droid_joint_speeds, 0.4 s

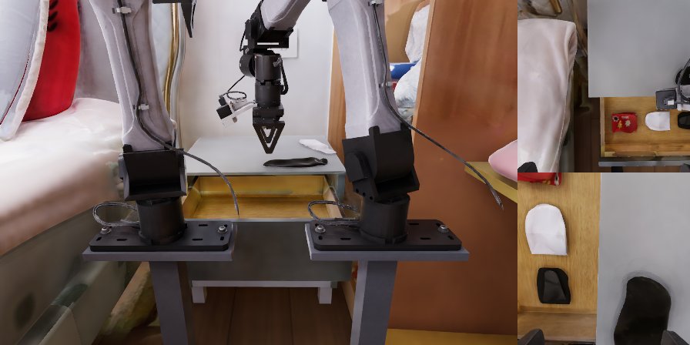R joints 27 108 81 -61 0 -65, 315 5 395, 2 2 -100, 100 4 2, 77. L joints 12 76 99 -85 7 12, 270 201 638, 47 -1 -88, -3 -100 0, 92. Camera -409 -1 594, 93 4 -35, 3 -100 -3

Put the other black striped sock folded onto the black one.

[-0.15, 0.15, 0.19, -0.04, 0.00, -0.18, 0.15, 0.00, 0.00, 0.00, 0.00, 0.00, 0.00, 0.00]
